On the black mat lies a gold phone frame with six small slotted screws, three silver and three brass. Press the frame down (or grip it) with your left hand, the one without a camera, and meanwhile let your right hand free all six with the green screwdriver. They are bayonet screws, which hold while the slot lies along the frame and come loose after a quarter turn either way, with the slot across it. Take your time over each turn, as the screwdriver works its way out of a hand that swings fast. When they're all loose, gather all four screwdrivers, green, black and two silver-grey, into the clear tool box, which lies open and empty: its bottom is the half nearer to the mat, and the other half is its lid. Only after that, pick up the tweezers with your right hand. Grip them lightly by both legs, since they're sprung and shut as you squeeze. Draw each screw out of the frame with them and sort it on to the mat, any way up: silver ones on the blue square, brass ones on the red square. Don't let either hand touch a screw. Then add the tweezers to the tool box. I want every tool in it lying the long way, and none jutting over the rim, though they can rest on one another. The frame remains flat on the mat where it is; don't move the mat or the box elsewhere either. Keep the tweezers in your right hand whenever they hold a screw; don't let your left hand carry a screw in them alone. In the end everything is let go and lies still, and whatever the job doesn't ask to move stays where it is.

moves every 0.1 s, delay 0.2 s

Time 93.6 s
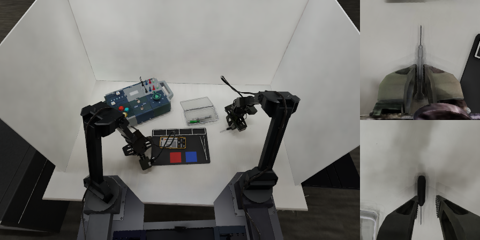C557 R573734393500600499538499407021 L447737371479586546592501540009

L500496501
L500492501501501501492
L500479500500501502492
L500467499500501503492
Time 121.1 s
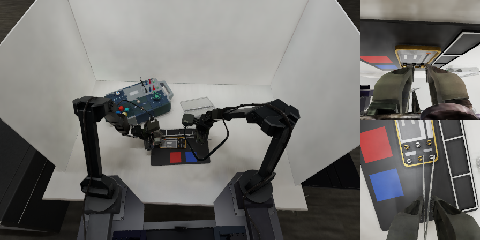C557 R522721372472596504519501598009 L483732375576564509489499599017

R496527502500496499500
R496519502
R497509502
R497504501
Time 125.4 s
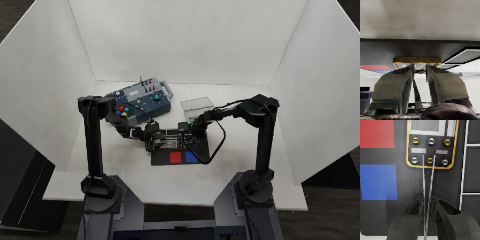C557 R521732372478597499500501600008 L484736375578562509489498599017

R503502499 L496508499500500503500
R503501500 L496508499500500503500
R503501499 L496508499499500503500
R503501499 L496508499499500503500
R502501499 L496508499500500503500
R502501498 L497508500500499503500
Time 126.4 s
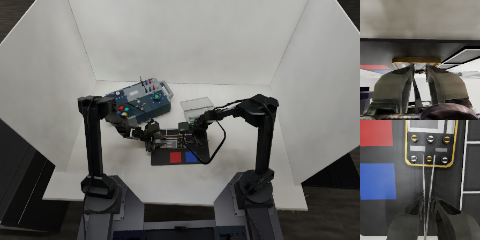C557 R521733372478598499501502600008 L484736376578562510489498599017

L496510498499500503500
L496510498499500503500
R500500500500500500492 L497510498
R500500500500500500492 L496510499
R500500500500500500495 L496509499
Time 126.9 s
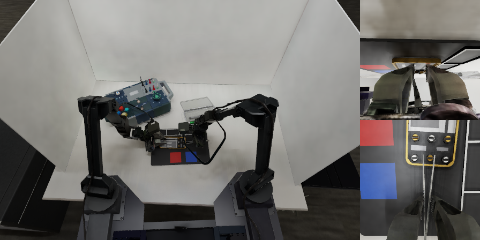C557 R522733372478598499501502600007 L484736376578562510489498599017

L496509499
L496509499
R500497500 L496509499
R500494500 L496509499
R500489500 L496508499
R499483501 L496509499
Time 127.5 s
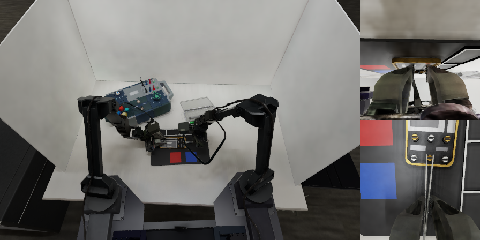C557 R522733372478598499501502600005 L484736376578562510489498599017

R496487497499500503496 L496509499499500503500
R491492494499501507496 L496509499499500503500
R487498488499501510496 L497509499499500503500
R485499487499503512496 L496510498499500503500
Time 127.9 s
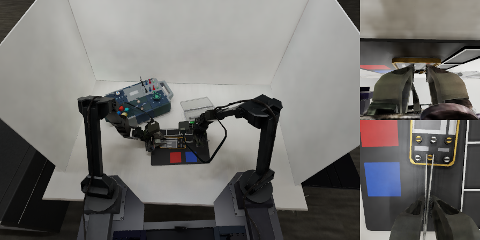C557 R521730371477597496500504600005 L484736376578562510489498599017

R484499486499504512496 L496510499499499503500
R483500485500504511496 L496509499
R483501484501503509496 L496509499
R482502482501502508496 L496509498500500503500
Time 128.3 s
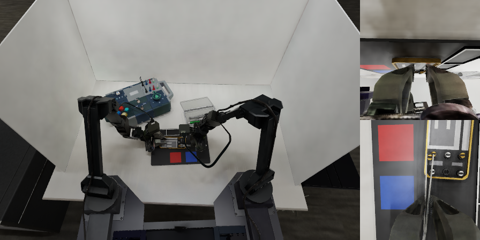C557 R517731365464593495500506600005 L484736376578562510489498599017

R482503481502501507496 L496510498499500503500
R482503481502501505496 L496509498499500503500
R485505483502501503496 L496509498499500503500
R487505485502500502496 L496509498499500503500
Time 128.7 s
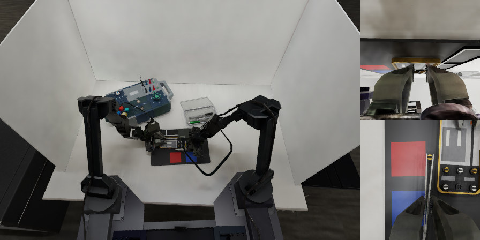C557 R511731360455589498501503600005 L484736376578562510489498599017

R493509490 L496510498499500503500
R496513494 L496510498499500503500
R499513496 L496510498499500503500
R499510497 L496509498499500503500
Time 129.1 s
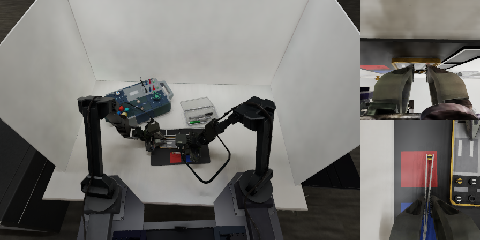C557 R508734356453588500500500600005 L484736376578562510489498599017

R498505497 L496509498499500503500
R498502498 L496509498499500503500
R498502497 L496510498499500503500
R498501497 L496510498499500503500
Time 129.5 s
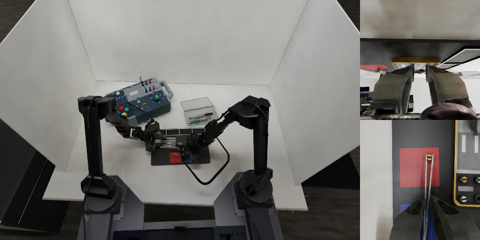C557 R508736356453588500502500600005 L484736376578562510489498599017

R498501497 L496509498499500503500
R498501497 L496509498499500503500
R498501497 L496509498499500503500
R498500498 L496510498499500503500
L496510498499500503500
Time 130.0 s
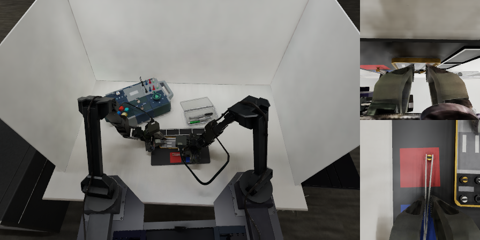C557 R508737355453588500502501600005 L484736376578562510489498599017

L496509498499500503500
L496509498499500503500
L496509498499500503500
L496510498499500503500
R500500501500500500514 L496510498499500503500
L496509498499500503500
L496509498499500503500
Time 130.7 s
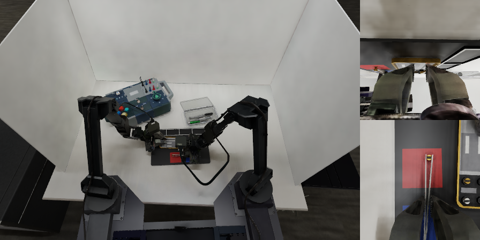C557 R508737355453588500501501600006 L484736376578562510489498599017

R501500502500500500491 L496509498499500503500
R501500502500500500491 L496510498499500503500
L496510498499500503500
L496509498499500503500
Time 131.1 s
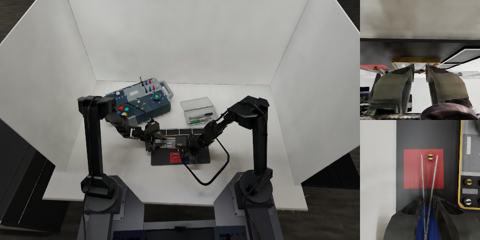C557 R508737354453588499500501600011 L484736376578562510489498599017

L496509498499500503500
L496509498499500503500
L496510498499500503500
L496510498499500503500
L496509498499500503500
L496509498499500503500
L496509498499500503500
L496510498499500503500
L496510498499500503500
L496509498499500503500
R499497500 L496509498499500503500
R499494500 L496509498499500503500
R500489500 L496510498499500503500
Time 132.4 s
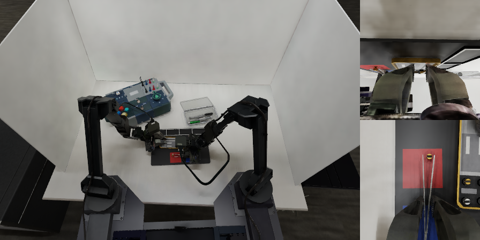C557 R508737355453588499500501600009 L484736376578562510489498599017

R500484501 L496510498499500503500
R501486503500500500500 L496509498499500503500
R503490505 L496509498499500503500
R506493509499500498500 L496509498499500503500
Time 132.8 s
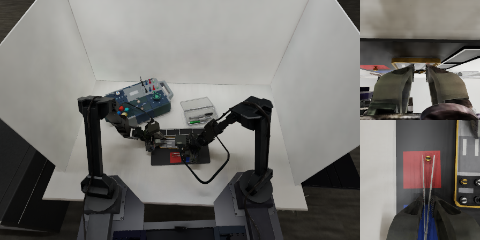C557 R508734355453588498501503600009 L484736376578562510489498599017

R506492513498500497500 L496510498499500503500
R507492514498499496500 L496510498499500503500
R507492515499497495500 L496509498499500503500
R507492515501497494500 L496509498499500503500
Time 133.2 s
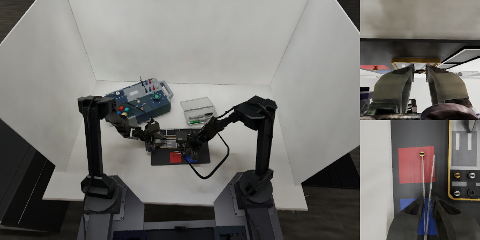C557 R510733357456590496504507600009 L484736376578562510489498599017

R507492515502496493500 L496509498499500503500
R507491515503496491500 L496510498499500503500
R507491516503496490500 L496510498499500503500
R506491515504496490500 L496509498499500503500
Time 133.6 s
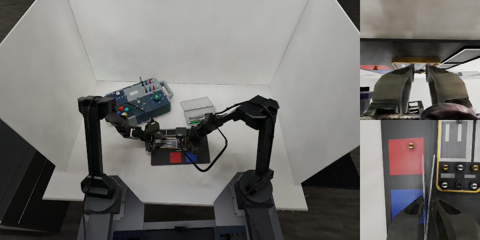C557 R513731362464593493503508600009 L484736376578562510489498599017

R505491514505496491500 L496510498499500503500
R501495510505496494500 L496510498499500503500
R498497507504496497500 L496509498499500503500
R496500504503497500500 L496509498499500503500
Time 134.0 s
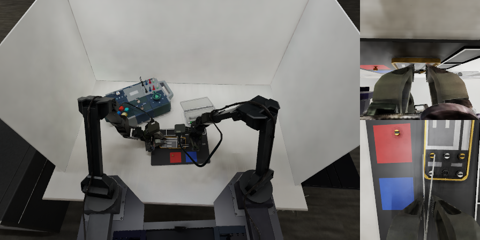C557 R516730366476597495503506600009 L484736376578562510489498599017

R496502501 L496509498499500503500
R497502500 L496510498499500503500
R497501500 L496510498499500503500
R497500499 L496509498499500503500
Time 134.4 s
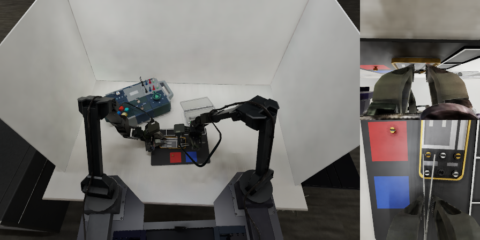C557 R516730368478597497501504600009 L484736376578562510489498599017

R497500500 L496509498499500503500
R498500499 L496509498499500503500
R498499499 L496509498499500503500
R497499500 L496509498499499503500
R498499499 L496509498499499503500
L496509498499500503500
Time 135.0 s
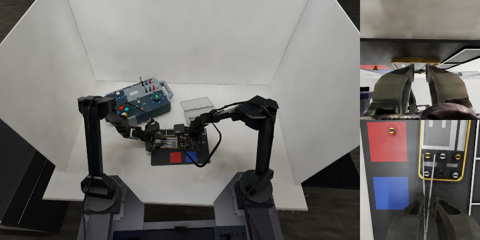C557 R516731368477597497501503600009 L484736376578562510489498599017

L496509497499500503500
L496510498499500503500
L496510498499500503500
R500502500501501501500 L496510498499500503500
R501503499501501502500 L496510498499500503500
R502505498 L496510498499500503500
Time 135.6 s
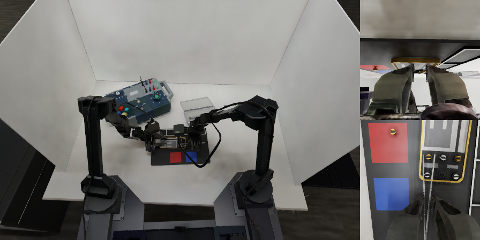C557 R515731368477597498500502600009 L484736376578562510489498599017

R503506497 L496510498499500503500
R504507497 L496510498499500503500
R504507497 L496509498499500503500
R504506497 L496509498499500503500
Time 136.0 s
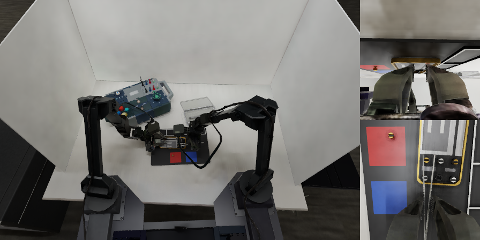C557 R514731368475597499500501600009 L484736376578562510489498599017

R504505497 L496509498499500503500
R505504497 L496510498499500503500
R504504497 L496509498499500503500
R504504497 L496509498499500503500
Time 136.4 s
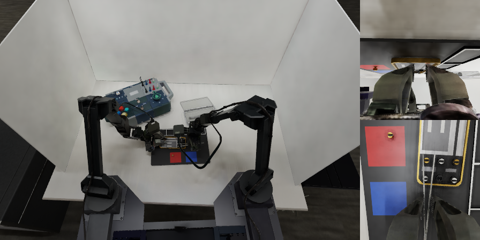C557 R515732368475597499500501600009 L484736376578562510489498599017

R504503497 L496509498499500503500
R503501498 L496509498499500503500
R502501499 L496509498499500503500
L496509498499500503500
L496509498499500503500
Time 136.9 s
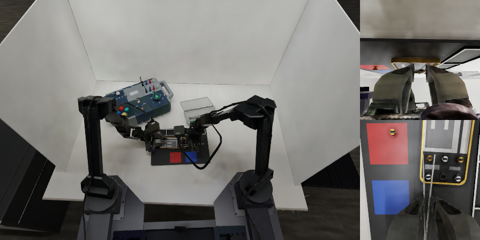C557 R515733367475597498500502600009 L484736376578562510489498599017

L496509498499500503500
R501500500500500500492 L496509498499500503500
R500500500500500500492 L496509498499500503500
R500500500500500500495 L496509498499500503500
R500500501500500500495 L496509498499500503500
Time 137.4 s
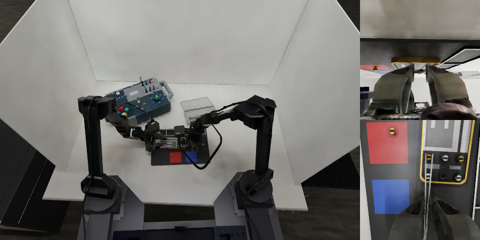C557 R515733367475597498500502600005 L484736376578562510489498599017

R500500500500500500496 L496509498499500503500
R500497500 L496509498499500503500
R500494500 L496509498499500503500
R499489501 L496509498499500503500
R499484501 L496509498499500503500
R497487498500500503496 L496509498499500503500
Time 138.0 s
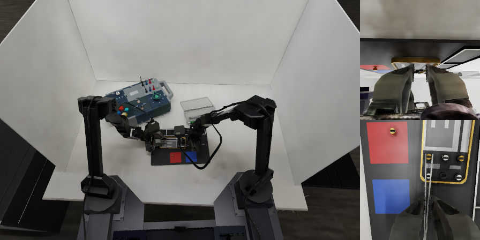C557 R516732367476597498501502600005 L484736376578562510489498599017

R495493495499500506496 L496509498499500503500
R495497491498501509496 L496509498499500503500
R494498489498503511496 L496509498499500503500
R493499487498504511496 L496509498499500503500
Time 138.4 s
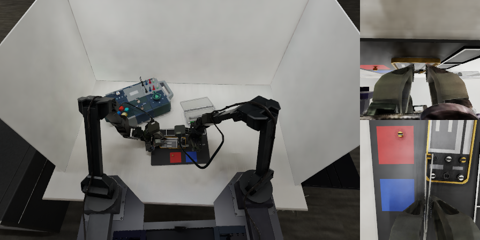C557 R515730365472596496499504600005 L484736376578562510489498599017

R493499487498504511496 L496509498499500503500
R493500487499504509496 L496509498499500503500
R494501486500504508496 L496509498499500503500
R494501486501503507496 L496509498499500503500
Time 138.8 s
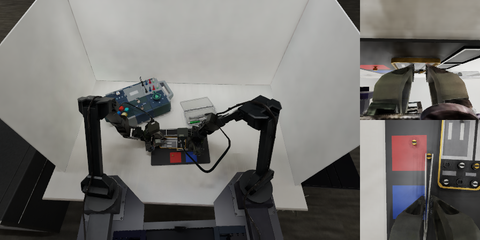C557 R514731360461592493500507600005 L484736376578562510489498599017

R494502484502502506496 L496509498499500503500
R492501484503501505496 L496509498499500503500
R492502482503500504496 L496509498499500503500
R493502485503500503496 L496509498499500503500
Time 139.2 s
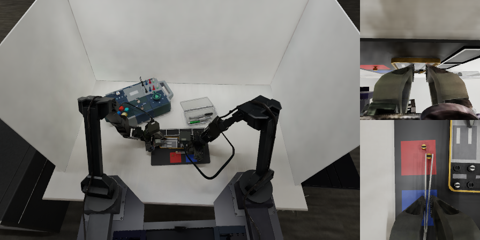C557 R513732356453588497502505600005 L484736376578562510489498599017

R494503487502500502496 L496509498499500503500
R496507491 L496509498499500503500
R498512494 L496509498499500503500
R499511496 L496509498499500503500
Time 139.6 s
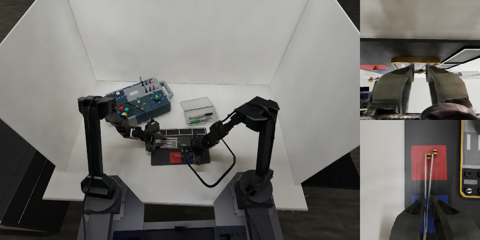C557 R511733352450587500501500600005 L484736376578562510489498599017

R498509496 L496509498499500503500
R497505496 L496509498499500503500
R497502497 L496509498499500503500
R497501496 L496509498499500503500
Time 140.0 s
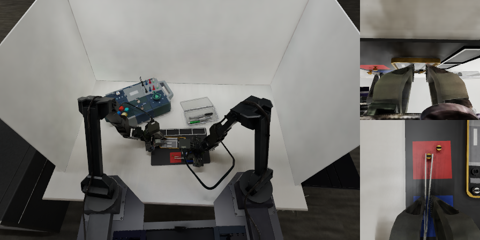C557 R511736351451587500502500600005 L484736376578562510489498599017

R497501497 L496509498499500503500
R497500496 L496509498499500503500
R497500497 L496509498499500503500
R498500497 L496510498499500503500
R498500497 L496510498499500503500
L496510498499500503500
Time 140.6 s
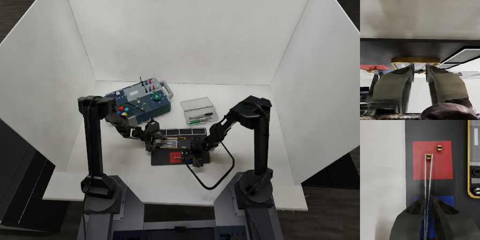C557 R511737351450587500502501600005 L484736376578562510489498599017

L496509498499500503500
L496509498499500503500
L496509498499500503500
R500500500500499500514 L496510498499500503500
L496510498499500503500
L496509498499500503500
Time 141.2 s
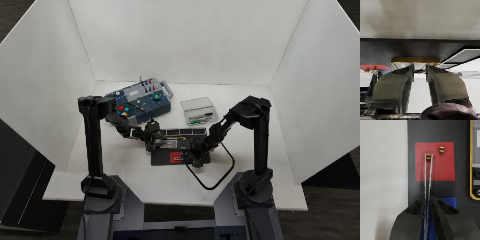C557 R510737350450587499501501600006 L484736376578562510489498599017

R501500502500501500491 L496509498499500503500
R501500502500501500490 L496509498499500503500
R501500502501501500495 L496510498499500503500
R501500502 L496510498499500503500
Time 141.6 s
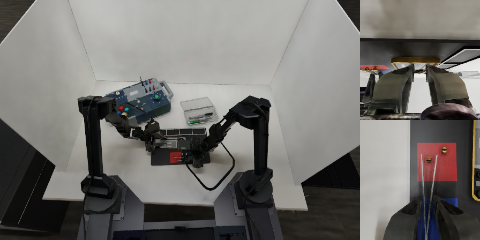C557 R510737350450587499499501600010 L484736376578562510489498599017

L496509498499500503500
L496509498499500503500
L496509498499500503500
L496510498499500503500
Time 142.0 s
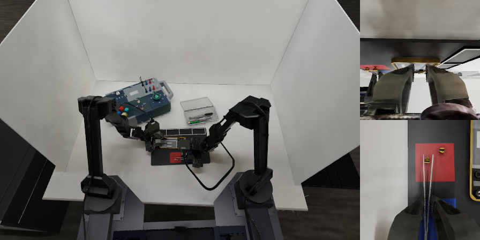C557 R510737350450587500500501600007 L484736376578562510489498599017

L496510498499500503500
L496509498499500503500
L496510498499500503500
L496509498499500503500
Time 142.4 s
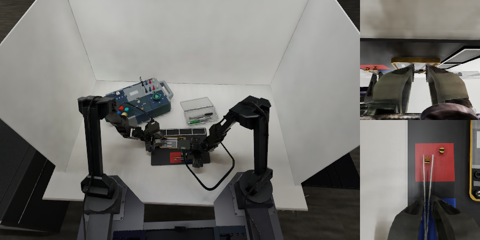C557 R510737350450587500500500600007 L484736376578562510489498599017

L496509498499500503500
L496510498499500503500
R500497500 L496510498499500503500
R500494500 L496509498499500503500
R499489500 L496509498499500503500
R499485503 L496509498499500503500
R500487507499501500500 L496510498499500503500
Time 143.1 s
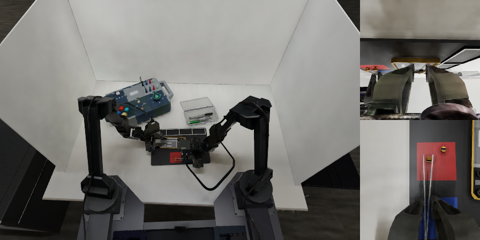C557 R511736350450587499500501600007 L484736376578562510489498599017

R502491512 L496510498499500503500
R503493520498501500500 L496509498499500503500
R501492528498502501500 L496509498499500503500
R501492531499501499500 L496509498499500503500
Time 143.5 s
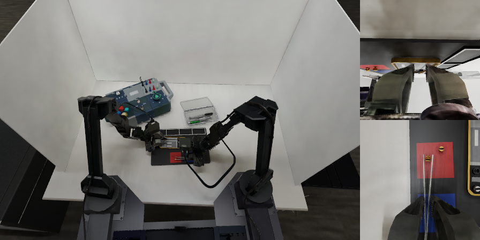C557 R512733351451587497502505600007 L484736376578562510489498599017

R502493531499499498500 L496510498499500503500
R503494530500498496500 L496510498499500503500
R504495530500497495500 L496509498499500503500
R504494531502497494500 L496509498499500503500
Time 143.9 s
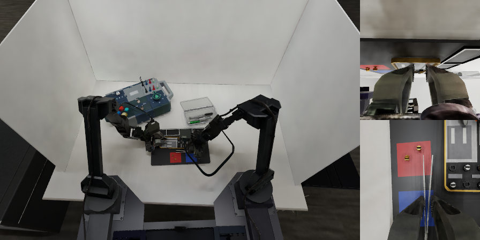C557 R513732359453588494504509600007 L484736376578562510489498599017

R504494531503497492500 L496509498499500503500
R504495531504497491500 L496510498499500503500
R504494531504496490500 L496510498499500503500
R504494529505497489500 L496509498499500503500
